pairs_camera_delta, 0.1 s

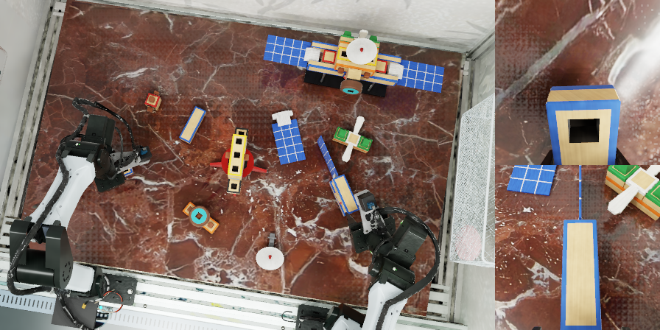R 264 114 1258, -27 -52 81, 93 -37 7, 47. L -340 23 1339, -1 18 98, 39 91 -16, 31. Camera 1361, 0 -17 -98

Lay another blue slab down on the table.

R: position x=+0 y=+0 z=+0 rotation rx=-0.1 ry=+0.1 rz=+0.0 grip=+1 | L: position x=-1 y=-1 z=+9 rotation rx=-0.1 ry=+0.2 rz=+1.2 grip=-31
